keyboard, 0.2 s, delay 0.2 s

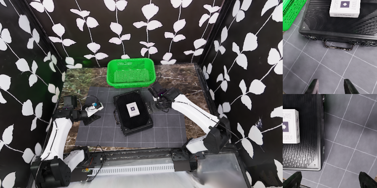R 90 804 418, -14 95 29, 95 5 32, 87. L -265 825 380, 51 76 40, 48 13 -87, 40. Camera 979, 0 84 54, 100 0 0

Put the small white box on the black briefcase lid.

R> a1 r1 w1
